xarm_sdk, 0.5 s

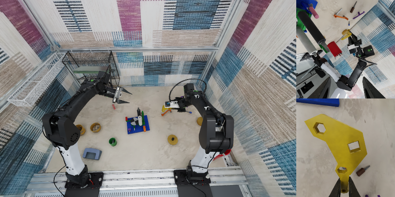R 403 -243 118, 27 44 -85, 94 4 32, 11. L 391 51 259, -4 -90 -43, 73 -32 60, 52. Camera -45 -60 794, 62 -1 -78, -3 -100 -1
right.set_servo_cartesian([402.8, -242.9, 117.7, 159.2, -24.1, 101.5])
right.set_gripper_position(105)
left.set_servo_cartesian([391.1, 50.7, 258.9, 125.2, 42.3, 22.8])
left.set_gripper_position(483)

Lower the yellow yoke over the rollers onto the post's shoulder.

right.set_servo_cartesian([434.9, -177.4, 185.2, 134.5, -39.2, 116.6])
right.set_gripper_position(0)
left.set_servo_cartesian([422.6, -4.1, 294.2, 103.5, 29.8, 4.9])
left.set_gripper_position(493)
